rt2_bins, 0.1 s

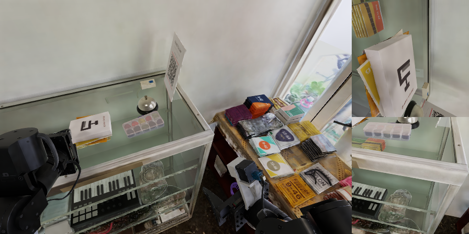R 112 -58 441, 79 50 -35, 54 -84 2, 94. L 225 342 471, 89 17 -42, 42 6 91, 44. Camera -70 59 862, 69 -2 -73, -3 -100 0

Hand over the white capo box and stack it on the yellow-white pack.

0 128 128 128 128 128 128 0 128 129 128 127 128 128 135
